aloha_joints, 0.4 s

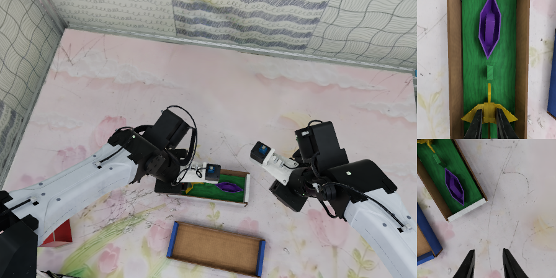R joints 23 95 71 -50 -12 -38, 315 -129 110, 15 29 -94, 89 -46 -1, 33. L joints -28 105 68 -41 18 58, 302 81 53, 0 -40 -92, -100 -3 1, 18. Camera 150 12 767, 35 4 -94, 15 -99 1
[-0.484, 1.835, 1.193, -0.712, 0.316, 1.013, 0.20, 0.402, 1.666, 1.238, -0.876, -0.209, -0.665, 0.37]

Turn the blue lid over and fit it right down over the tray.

[-0.496, 1.723, 1.299, -0.921, 0.287, 0.917, 0.21, 0.402, 1.666, 1.238, -0.876, -0.209, -0.665, 0.38]
